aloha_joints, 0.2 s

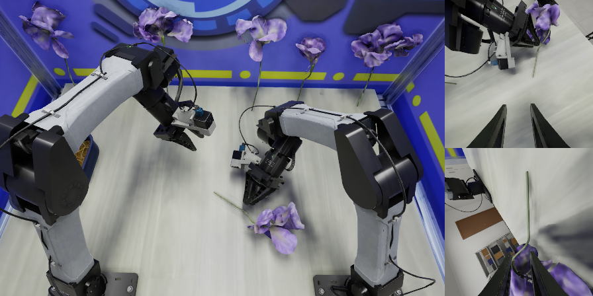R joints 27 124 82 -81 -49 -23, 200 -62 65, -66 51 -55, 24 -55 -80, 28. L joints -21 116 105 -80 37 95, 319 76 156, -24 -55 -80, -90 43 -3, 38. Camera -11 5 702, 50 1 -87, 1 -100 0
[-0.371, 2.028, 1.824, -1.394, 0.642, 1.660, 0.41, 0.479, 2.157, 1.437, -1.412, -0.859, -0.402, 0.31]

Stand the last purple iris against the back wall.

[-0.385, 1.968, 1.804, -1.390, 0.648, 1.675, 0.42, 0.401, 2.079, 1.418, -1.411, -0.776, -0.414, 0.32]
